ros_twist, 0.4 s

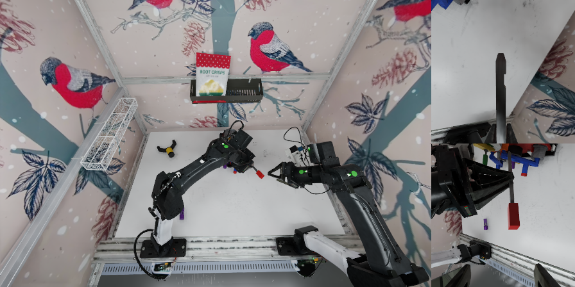R 194 -170 309, 34 64 -68, -2 -72 -69, 57. L 303 -102 226, 19 -58 -80, 47 -66 59, 7. Camera -124 54 897, 64 1 -77, -1 -100 -2

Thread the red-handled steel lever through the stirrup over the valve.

right_twist: {linear: {x: 0.007, y: 0.006, z: -0.008}, angular: {x: 0.00, y: 0.00, z: -0.01}}
right_gripper: {position: 0.058}
left_twist: {linear: {x: 0.000, y: -0.001, z: 0.004}, angular: {x: 0.00, y: 0.00, z: -0.01}}
left_gripper: {position: 0.000}
